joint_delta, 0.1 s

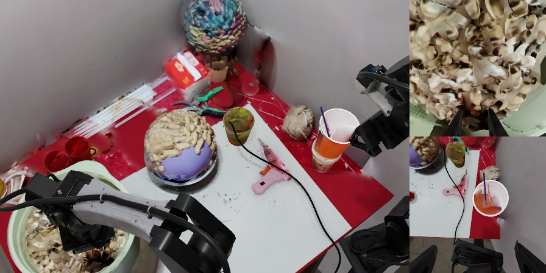R joints 23 55 83 -89 3 5, 162 -171 301, 47 15 -87, 30 -95 0, 91. L joints 41 88 66 -65 0 43, 205 413 116, 4 4 -100, -2 -100 -4, 28. Camera -227 327 1138, 49 -19 -85, -36 -93 0

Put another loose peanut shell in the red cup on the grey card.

R500500500500500500501 L499525501501499494501
